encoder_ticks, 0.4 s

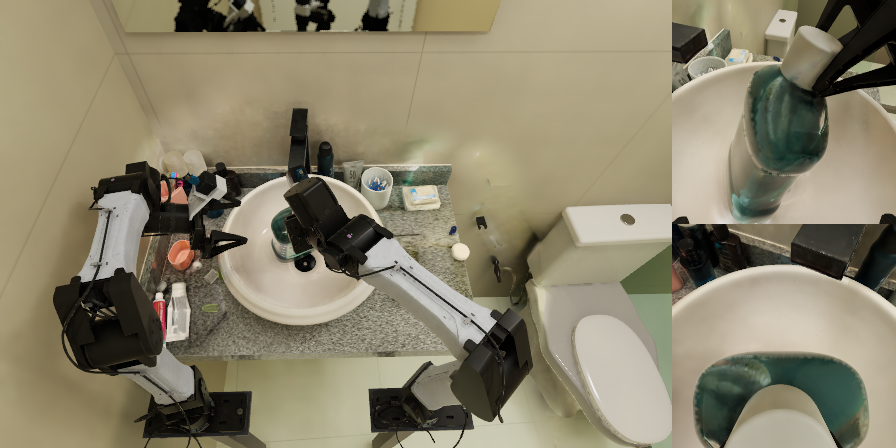R joints 42 79 74 -39 14 13, 315 4 255, 67 29 -68, 39 -92 0, 42. L joints 12 93 80 -76 67 86, 315 138 250, 19 -90 -40, -97 -23 6, 95. Camera -144 -37 940, 55 -2 -84, -2 -100 1
2531,2950,2885,1604,2210,2201,42,2183,3112,2960,1179,2806,3024,95

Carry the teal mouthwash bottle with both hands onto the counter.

2555,3033,2976,1569,2313,2300,37,2150,3198,2968,1198,2873,3121,95
